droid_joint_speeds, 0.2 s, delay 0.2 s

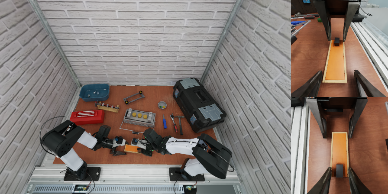R joints 54 80 25 2 -17 -23, 140 -27 37, 9 64 -76, 99 -13 1, 37. L joints -28 98 15 26 57 50, 148 68 18, -12 -88 -45, -99 13 0, 62. Camera -123 -59 886, 64 0 -77, 0 -100 1

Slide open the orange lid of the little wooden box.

[0.00, -0.01, 0.00, -0.01, 0.00, 0.00, 0.58, 0.00, -0.01, 0.00, -0.01, 0.00, 0.01, 0.28]
